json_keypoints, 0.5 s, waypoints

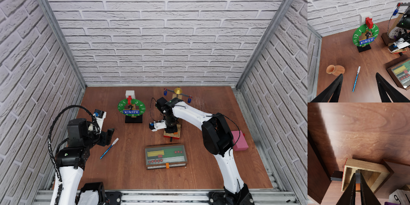R 350 -38 45, 0 -1 -100, 100 10 0, 10. L 262 280 232, 77 -21 -60, -29 -96 -4, 73. Camera -108 50 896, 62 0 -79, 0 -100 0
{"right": {"points": [349.8, -36.9, 164.7, 335.1, -39.6, 44.7, 364.6, -36.7, 44.7]}, "left": {"points": [169.1, 304.4, 304.7, 248.3, 235.2, 230.7, 274.9, 323.9, 234.2]}}

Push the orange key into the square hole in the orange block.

{"right": {"points": [350.0, -39.2, 211.1, 336.8, -39.0, 91.3, 359.7, -37.9, 91.0]}, "left": {"points": [148.1, 239.5, 284.5, 241.4, 180.9, 220.6, 264.0, 261.6, 236.6]}}
